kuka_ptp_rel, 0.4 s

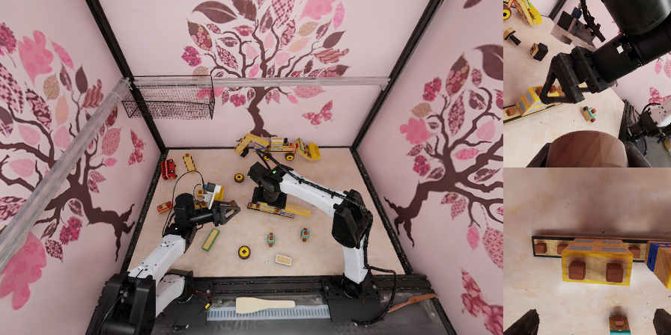R joints 46 116 101 -67 7 58, 307 -17 121, 18 2 -98, -21 -98 -6, 86. L joints -8 61 21 23 61 -28, 244 120 198, 33 -93 -15, -66 -34 67, 51. Camera -123 63 887, 63 -1 -77, -2 -100 0

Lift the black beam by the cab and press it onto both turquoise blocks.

R: PTP_REL {A1 0.45, A2 0.85, A3 -1.24, A4 0.99, A5 1.13, A6 1.69}
R: GRIP(86.9)
L: GRIP(37.3)
